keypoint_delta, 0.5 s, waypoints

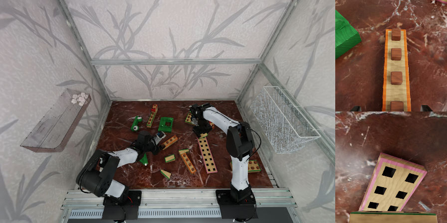R 226 802 465, 17 98 -5, 86 -12 49, 63. L -45 825 413, 64 60 48, 61 0 -80, 52. Camera 886, -1 77 64, 100 1 0

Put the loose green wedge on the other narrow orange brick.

R492504523488474460379516451 L501506497507495496504493505
